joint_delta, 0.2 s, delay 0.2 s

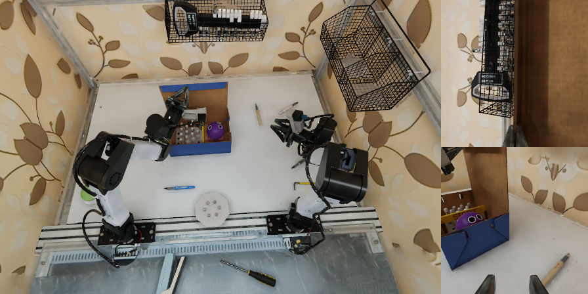R joints -21 91 29 43 -71 -19, 349 -268 146, 62 78 -10, 78 -62 0, 30. L joints -28 108 48 78 0 99, 448 66 254, 84 -44 30, 34 1 -94, 2. Camera -141 -33 889, 48 -2 -88, -6 -100 -1

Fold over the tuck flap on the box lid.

R500500500500500500501 L499514491533511507498
